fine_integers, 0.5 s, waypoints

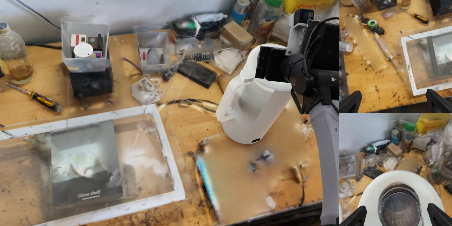R 491 -367 310, 77 -9 -63, -12 -99 0, 88. L 276 356 310, 49 2 -87, -1 -100 -3, 92. Camera 8 -26 893, 51 -12 -85, -7 -99 10
49147,-36717,31047,27928,-1718,13207,8803,27576,35603,30994,-30107,247,-7948,9200

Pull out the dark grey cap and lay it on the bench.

48952,-36964,29735,28132,-1569,12803,8700,27574,35602,30998,-30107,248,-7950,9200
